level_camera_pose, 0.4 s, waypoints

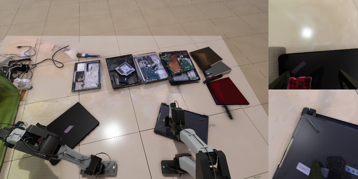R 238 889 389, -1 78 63, 100 1 1, 0. L -588 891 288, -7 86 50, 64 -35 69, 86. Camera 948, 0 82 57, 100 0 0
R560722347499578563600501501000 L353723322493586550564465569086

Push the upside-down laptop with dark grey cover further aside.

R549721349518580557598488487000 L347723318493590543565472570086
